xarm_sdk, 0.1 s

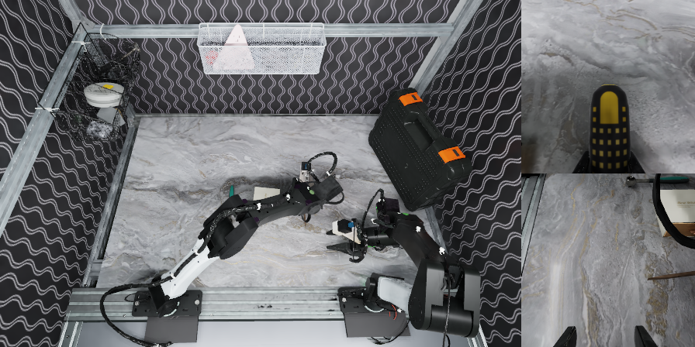R 161 -189 88, 10 84 -53, 99 -13 -1, 42. L 354 -126 42, 63 -3 -78, -1 -100 2, 25. Camera -109 36 947, 51 -1 -86, -2 -100 0
right.set_servo_cartesian([160.8, -188.8, 88.4, -178.5, -57.8, 81.4])
right.set_gripper_position(385)
left.set_servo_cartesian([353.7, -125.6, 42.1, 178.3, -38.9, 0.5])
left.set_gripper_position(233)

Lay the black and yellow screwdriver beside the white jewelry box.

right.set_servo_cartesian([160.8, -188.8, 88.5, -178.5, -58.0, 81.4])
right.set_gripper_position(389)
left.set_servo_cartesian([355.6, -126.2, 43.4, 177.7, -38.9, 0.8])
left.set_gripper_position(0)
